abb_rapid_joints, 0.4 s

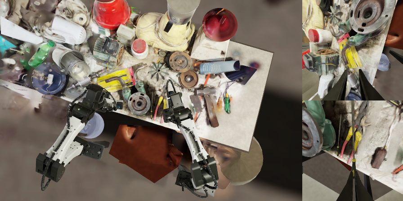R joints 35 105 80 -55 -11 10, 291 -69 94, 2 24 -97, 43 -88 -21, 5. L joints -9 67 50 -42 7 75, 286 243 150, 49 -19 -85, -87 -12 -47, 26. Camera 153 -19 1449, 13 4 -99, 29 -96 0
T_ROB_R: MoveAbsJ [34.8,105.4,80.1,-55.5,-10.7,10.4], vmax, fine, tool0;
T_ROB_R: g_MoveTo 4.5;
T_ROB_L: MoveAbsJ [-9.4,67.0,50.3,-42.2,6.6,74.7], vmax, fine, tool0;
T_ROB_L: g_MoveTo 26.1;

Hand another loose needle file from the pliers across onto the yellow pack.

T_ROB_R: MoveAbsJ [31.2,115.5,92.2,-69.3,-38.8,-27.6], vmax, fine, tool0;
T_ROB_R: g_MoveTo 0.0;
T_ROB_L: MoveAbsJ [-31.6,66.7,42.5,-21.8,8.1,90.0], vmax, fine, tool0;
T_ROB_L: g_MoveTo 46.7;
